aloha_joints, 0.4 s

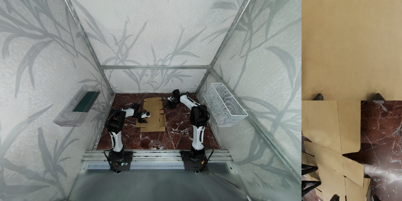R joints 12 123 101 -54 -33 20, 436 -119 96, 7 57 -82, -4 -82 -57, 31. L joints -15 113 62 -25 39 68, 335 101 17, 2 -67 -74, -100 -2 0, 55. Camera -116 47 878, 64 0 -77, 0 -100 -1
[-0.259, 1.966, 1.091, -0.436, 0.687, 1.188, 0.61, 0.217, 2.153, 1.768, -0.947, -0.569, 0.350, 0.34]

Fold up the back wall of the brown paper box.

[-0.263, 1.972, 1.072, -0.440, 0.676, 1.197, 0.61, 0.233, 2.345, 1.898, -1.051, -0.602, 0.266, 0.33]
